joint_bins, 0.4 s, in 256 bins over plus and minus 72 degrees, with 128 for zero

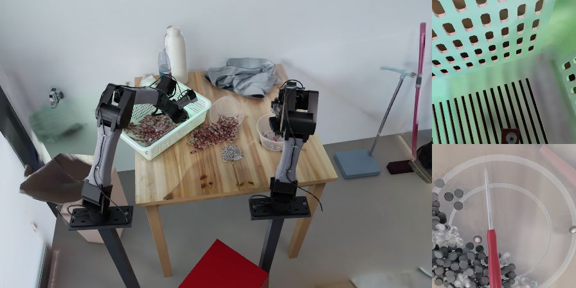R joints -12 94 60 -46 -3 -22, 307 -363 58, 17 3 -99, 16 -99 -1, 22. L joints -26 130 94 -22 22 29, 461 13 30, 27 -54 -80, -89 -46 1, 20. Camera -654 -44 1064, 68 -4 -73, -6 -100 0

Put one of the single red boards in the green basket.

107 127 151 103 100 90 65 122 109 125 123 106 98 54
